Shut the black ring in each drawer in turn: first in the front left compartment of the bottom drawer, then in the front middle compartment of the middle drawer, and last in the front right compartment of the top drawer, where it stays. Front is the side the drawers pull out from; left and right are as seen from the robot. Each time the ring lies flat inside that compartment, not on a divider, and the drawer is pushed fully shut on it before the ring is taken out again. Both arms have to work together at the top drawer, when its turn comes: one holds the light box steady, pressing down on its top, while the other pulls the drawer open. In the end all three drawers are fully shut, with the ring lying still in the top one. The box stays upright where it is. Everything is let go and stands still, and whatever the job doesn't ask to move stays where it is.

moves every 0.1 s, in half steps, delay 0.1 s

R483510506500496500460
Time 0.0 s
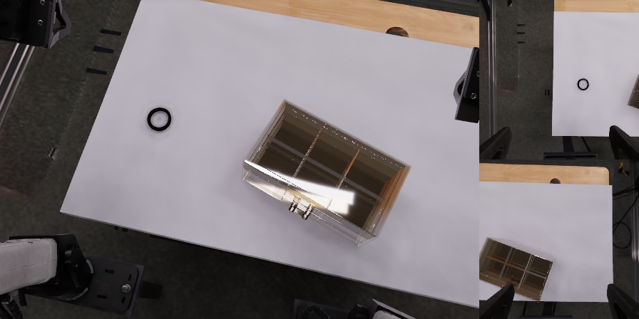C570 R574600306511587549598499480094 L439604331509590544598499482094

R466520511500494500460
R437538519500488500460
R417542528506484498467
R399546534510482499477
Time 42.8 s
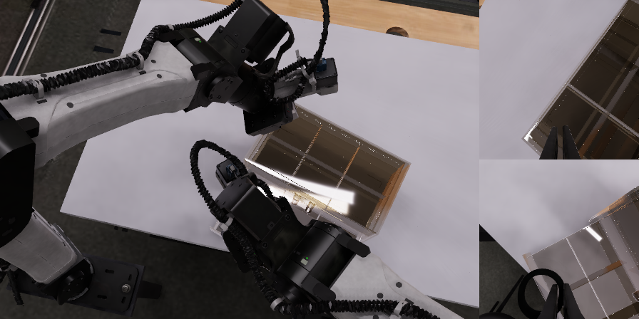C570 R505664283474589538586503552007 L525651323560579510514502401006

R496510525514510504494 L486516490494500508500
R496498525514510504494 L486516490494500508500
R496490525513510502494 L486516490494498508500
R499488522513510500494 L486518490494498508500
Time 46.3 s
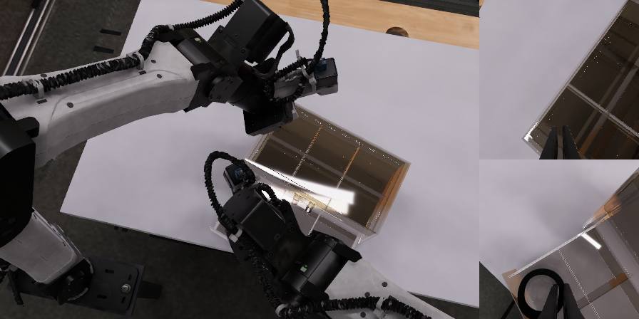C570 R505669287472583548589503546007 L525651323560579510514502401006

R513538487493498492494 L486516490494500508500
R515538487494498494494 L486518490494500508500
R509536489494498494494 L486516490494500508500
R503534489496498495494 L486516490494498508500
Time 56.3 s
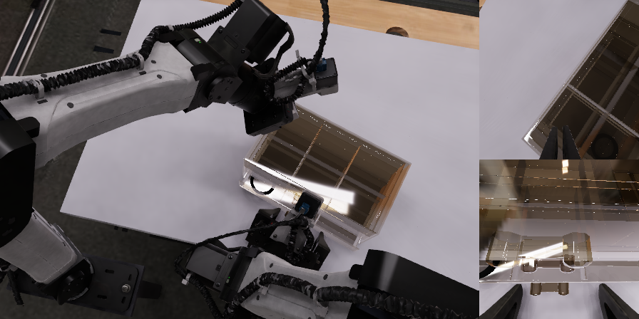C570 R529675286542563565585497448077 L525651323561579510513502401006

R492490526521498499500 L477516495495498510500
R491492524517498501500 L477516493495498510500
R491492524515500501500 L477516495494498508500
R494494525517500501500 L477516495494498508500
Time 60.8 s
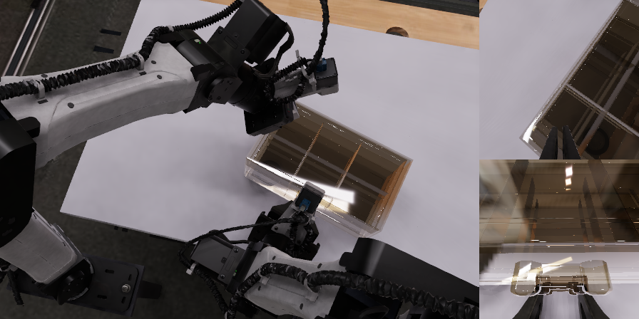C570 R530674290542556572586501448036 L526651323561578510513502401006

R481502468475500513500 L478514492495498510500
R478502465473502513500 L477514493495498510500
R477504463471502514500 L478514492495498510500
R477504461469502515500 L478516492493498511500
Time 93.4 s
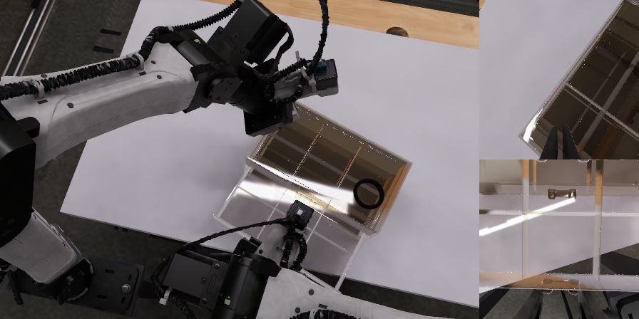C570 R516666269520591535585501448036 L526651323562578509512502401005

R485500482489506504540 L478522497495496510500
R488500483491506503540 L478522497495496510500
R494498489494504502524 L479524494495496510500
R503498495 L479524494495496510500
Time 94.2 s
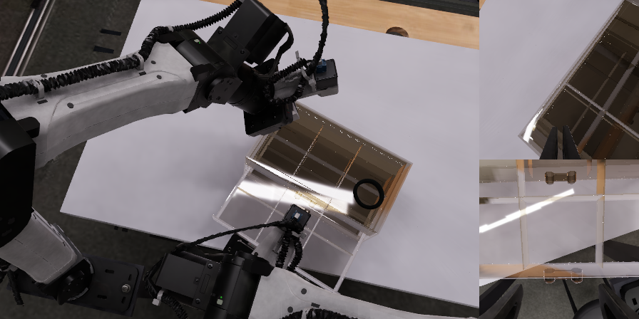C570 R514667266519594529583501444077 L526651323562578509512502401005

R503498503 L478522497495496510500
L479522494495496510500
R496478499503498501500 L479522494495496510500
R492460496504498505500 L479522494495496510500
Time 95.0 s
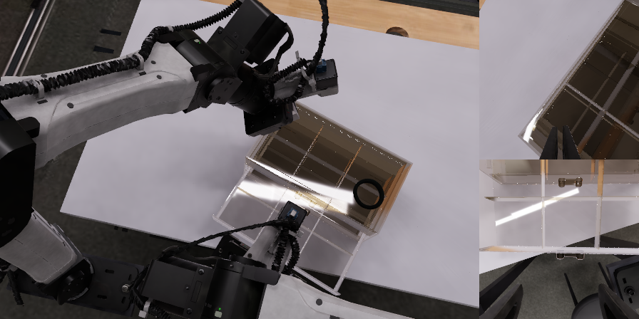C570 R509652264512594532585507448058 L526651323562578509512502401005

R550380498504488492464 L478522497495496510500
R587402521505488490484 L478522497495496510500
R628446550506484485492 L479522494495496510500
R640472567508480485500 L479522494495496510500
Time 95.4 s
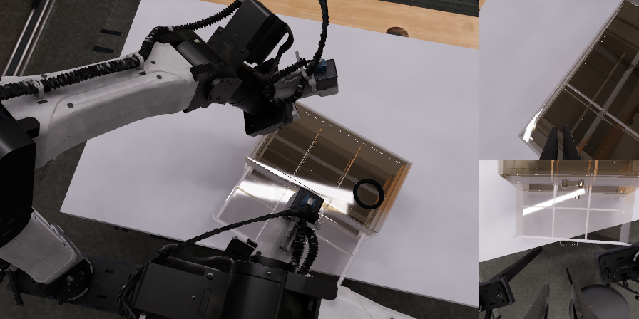C570 R514636265509594533587509451023 L526651323562578509512502401005

R637494575509472484500 L479522494495496510500
R630510573508464480500 L478524497495496510500
R614514578504456482500 L478522497495496510500
R595512589504450486500 L479522494495496510500
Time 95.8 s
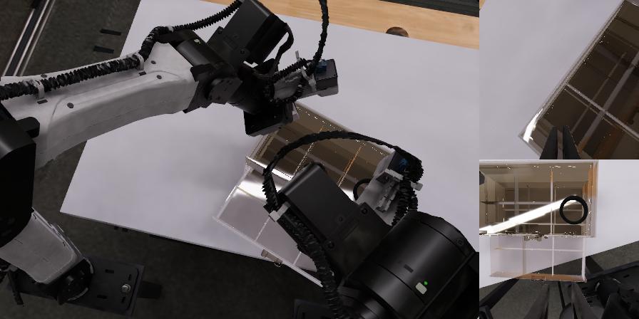C570 R543633276516593534585504448023 L526651323562578509512502401005

R568514591504448492500 L479522494495496510500
R549518591506448498500 L479522494495496510500
R525530580506454500500 L478522497495496510500
R511536570509462501500 L477524495495496510500
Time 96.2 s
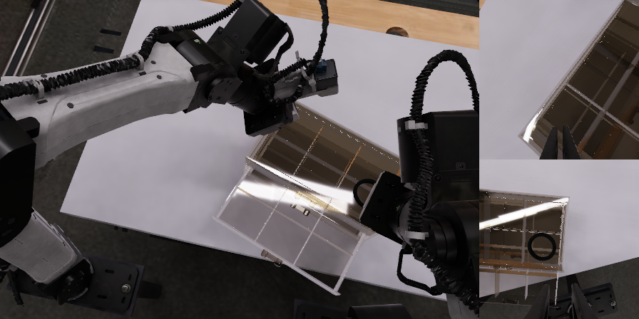C570 R557635284516594529590498457023 L526651323562578509512502401005

R497526556513472502500 L479522494495496510500
R492512547516480503500 L479522494495496510500
R492502540518488504500 L479524494495496510500
R495502535518492503500 L478522497495496510500
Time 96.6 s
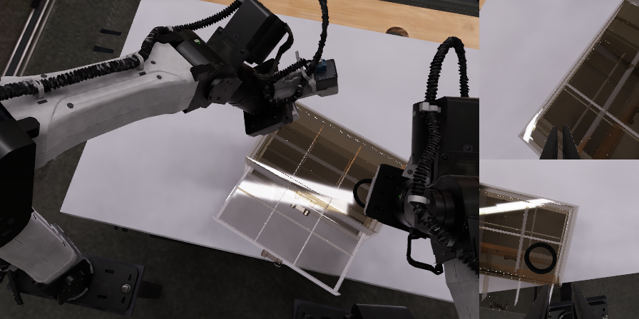C570 R557639286513595529594497467023 L526651323562578509512502401005

R496502533516494503500 L479522494495496510500
R496504531516496503500 L479522494495496510500
R497500528516496503500 L479522494495496510500
R498494526515498501500 L478522497495496510500
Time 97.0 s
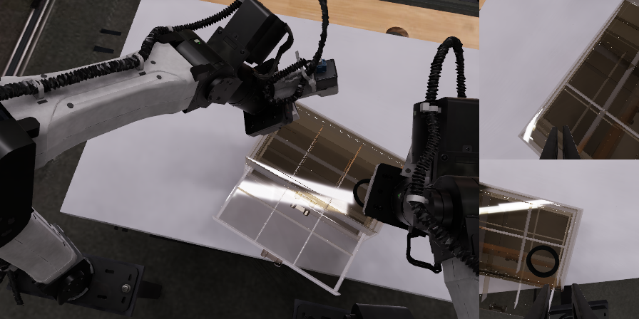C570 R556640288511595531595499469023 L526651323562578509512502401005

R499490522513500500500 L478522497495496510500
R499492517508500499500 L479522494495496510500
R499496509 L479522494495496510500
L479522494495496510500
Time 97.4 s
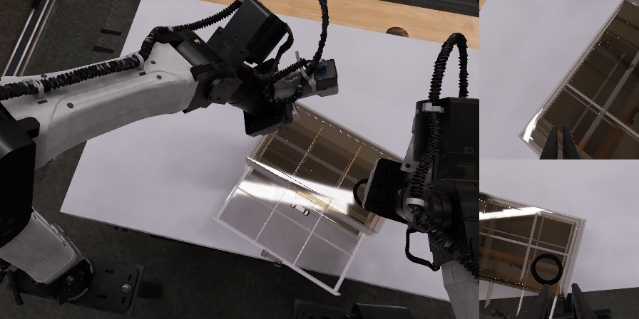C570 R556639291511593536595501469023 L526651323562578509512502401005

L478524497495496510500
L477522495495496510500
L479522494495496510500
R501514497 L479522494495496510500
R501528497 L479522494495496510500
R501538497 L478524497495496510500
R500536500 L478522497495496510500
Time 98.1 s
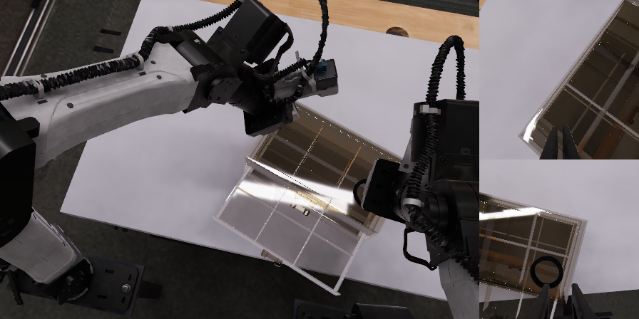C570 R556643290511593534595500469023 L526651323562578509512502401005

R501528504 L477522495495496510500
R500528506 L479522494495496510500
R499526504 L479522494495496510500
R499526504 L479522494495496510500
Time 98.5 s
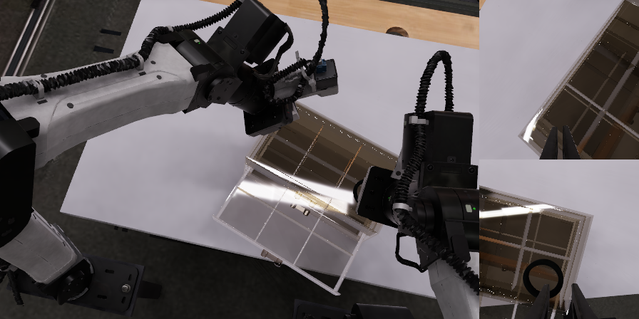C570 R556648290511593534595500469023 L526651323562578509512502401005

R499518504 L479522494495496510500
R499514504 L479522494495496510500
R499508504 L478522497495496510500
R499504503 L478522497495496510500
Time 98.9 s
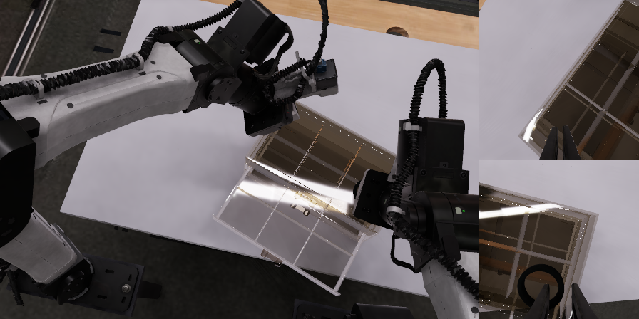C570 R556651290511593534595500469023 L526651323562578509512502401005

L479522494495496510500
L479522494495496510500
L479522494495496510500
L478522497495496510500
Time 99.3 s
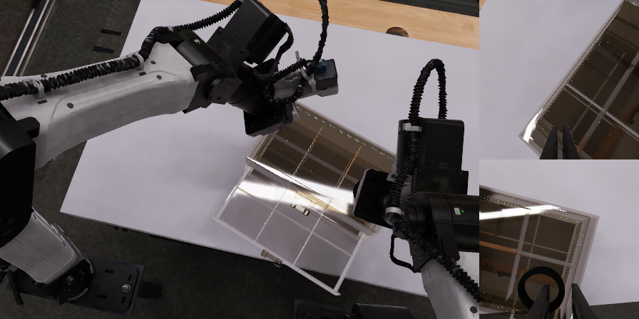C570 R556651291511593535595500469023 L526651323562578509512502401005

L479522494495496510500
L479522494495496510500
L479522494495496510500
L478524497495496510500
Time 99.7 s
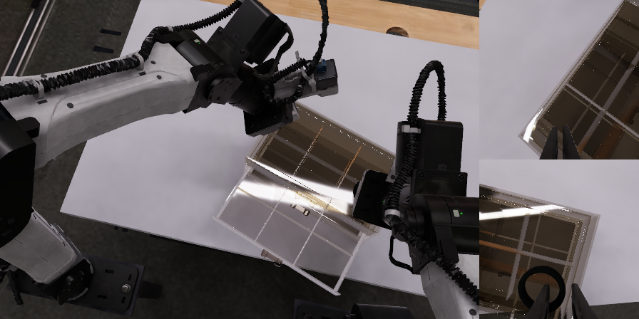C570 R556651290511593535595501469023 L526651323562578509512502401005

R502504499 L478522497495496510500
R502506499 L477522495495496510500
R502506499 L479522494495496510500
L479522494495496510500
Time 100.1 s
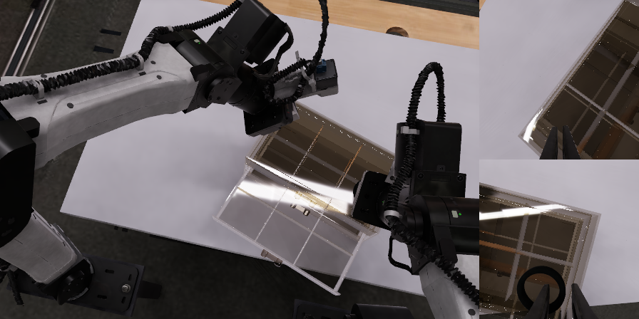C570 R556652290511593536595501469023 L526651323562578509512502401005

R500502500500500500477 L479522494495496510500
R502502499500500500477 L479522494495496510500
R501504497498500501493 L479522494495496510500
R501504497498500501494 L478522497495496510500
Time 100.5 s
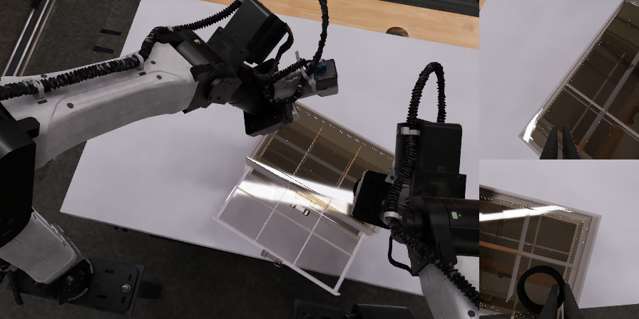C570 R556652291511593536595501469007 L526651323562578509512502401005

R501504497498500501494 L478522497495496510500
R501502497498500501494 L477522495495496510500
L479522494495496510500
R499502498 L479522494495496510500
R501496497 L479522494495496510500
R501488497 L479522494495496510500
R501476497 L479522494495496510500
R501462497 L478522497495496510500
R499436496 L478522497495496510500
R497414499 L478522497495496510500
R461408484 L479522494495496510500
R425414464 L479522494495496510500
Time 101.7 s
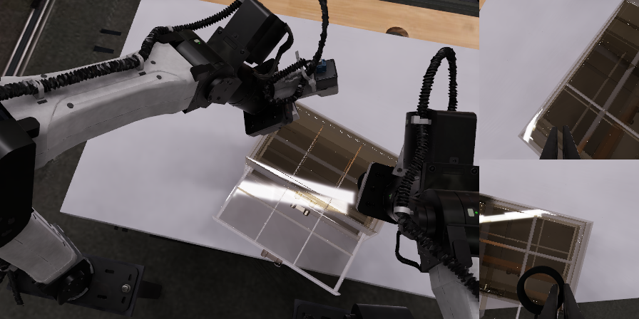C570 R555641292510592539595503469007 L526651323562578509512502401005

R391446444491502499494 L479522494495496510500
R389468432492512496494 L479522494495496510500
R401506432494524494494 L479522494495496510500
R415526442498532494494 L479522494495496510500
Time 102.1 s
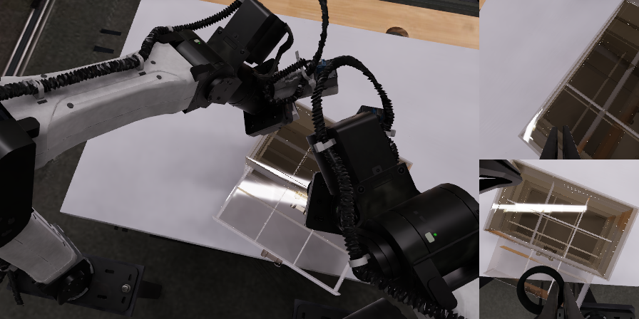C570 R530636283503593537599503483007 L526651323562578509512502401005

R458548470503534495494 L478522497495496510500
R494566487504532494494 L478522497495496510500
R518562503507528496494 L478522497495496510500
R506544513510518499494 L479522494495496510500
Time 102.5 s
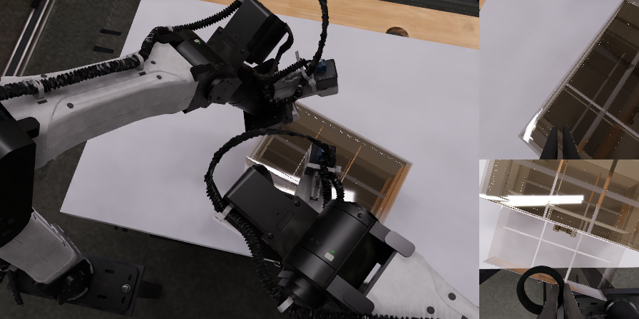C570 R525648277511594532596498473007 L526651323562578509512502401005

R497532518511510503494 L479522494495496510500
R497532516511506501494 L479522494495496510500
R501528515508506499494 L479522494495496510500
R500520513508504499494 L479522494495496510500
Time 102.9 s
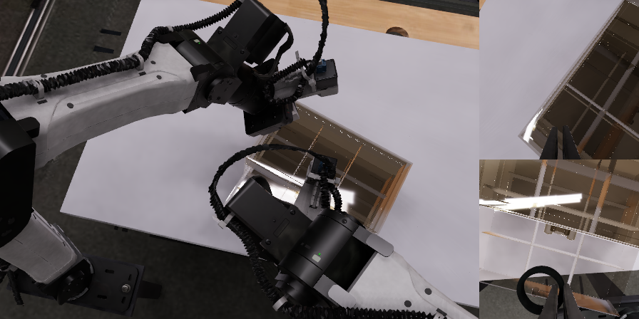C570 R525655277511594533595500470007 L526651323562578509512502401005

R500508513508504497494 L477524495495496510500
R502500512508504497494 L478522497495496510500
R504496511507504496494 L478522497495496510500
R505496509507502496494 L479522494495496510500
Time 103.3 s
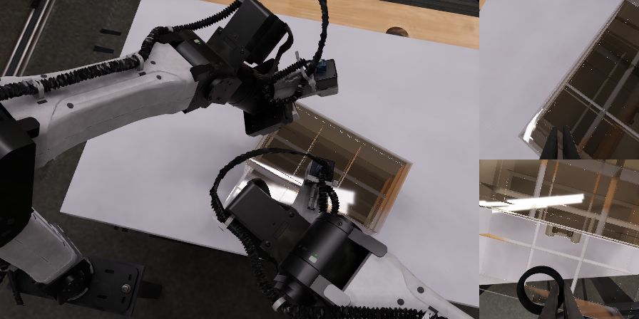C570 R524656278509594534595502470007 L526651323562578509512502401005

R507496508504502494494 L479522494495496510500
R508496506504502494494 L479522494495496510500
R506496504504502494494 L479522494495496510500
R505496503 L479522494495496510500
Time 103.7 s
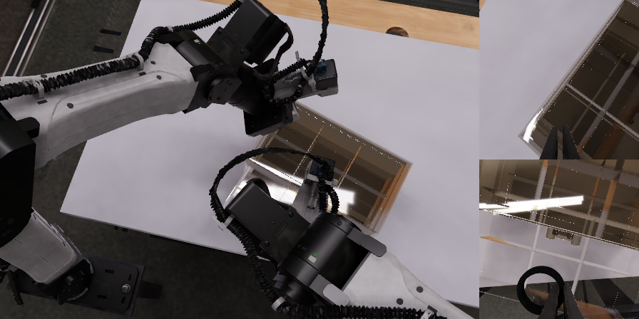C570 R525656279510593536595501469007 L526651323562578509512502401005

R503498501 L478522497495496510500
L478522497495496510500
L478522497495496510500
L479524494495496510500
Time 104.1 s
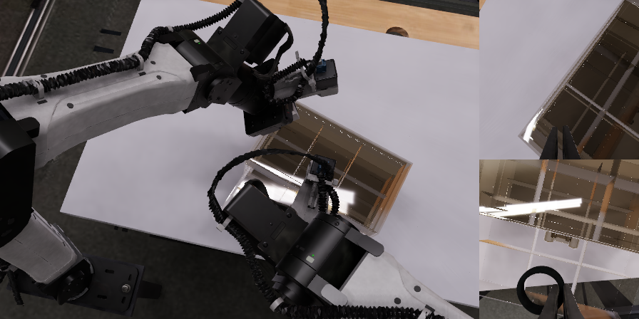C570 R525656279512592537595500469007 L526651323562578509512502401005

L479522494495496510500
R499502492501500504494 L479522494495496510500
R499506485502498506494 L479522494495496510500
R502506480504498507494 L479522494495496510500
R504508482505500509494 L479522494495496510500
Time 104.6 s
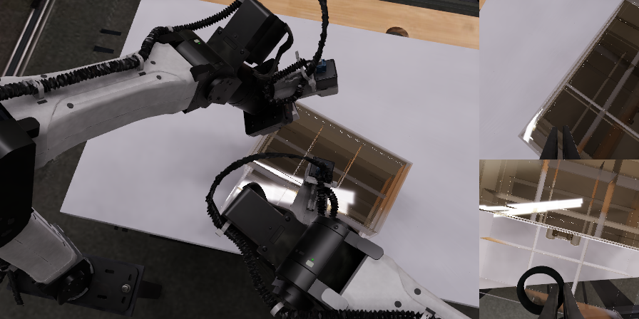C570 R525656278510592538595502470007 L526651323562578509512502401005

R503518489504502507494 L478522497495496510500
R501530497 L478522497495496510500
R499538503 L478522497495496510500
R494540506 L479524494495496510500
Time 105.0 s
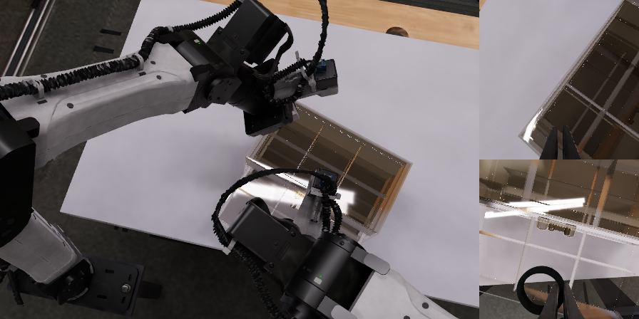C570 R526660276509592538595503470007 L526651323562578509512502401005

R494532506501500502494 L479522494495496510500
R496522506 L479522494495496510500
R496514506500500500494 L479522494495496510500
R499514503 L479522494495496510500
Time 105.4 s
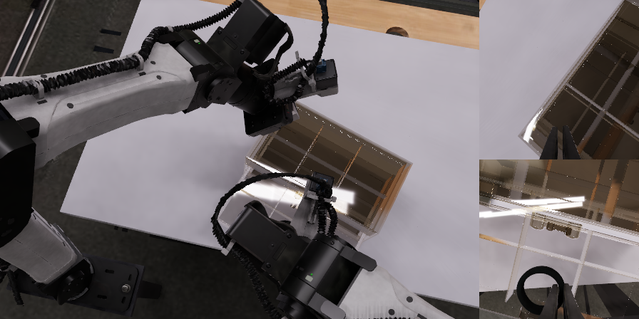C570 R525663276509592538595503470007 L526651323562578509512502401005

R502518499497500497494 L478522497495496510500
R504518499497500497494 L478522497495496510500
R501516504 L479522494495496510500
R499514509 L479522494495496510500
